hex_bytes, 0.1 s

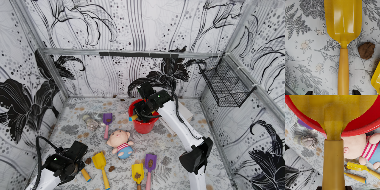R -13 625 431, -45 87 20, 51 44 -74, 24. L -319 771 209, -25 94 23, 70 1 72, 41. Camera 893, 2 73 69, 100 -3 0

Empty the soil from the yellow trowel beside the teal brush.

86F77786F81C6FB8D8FFF8008008008008008008E6
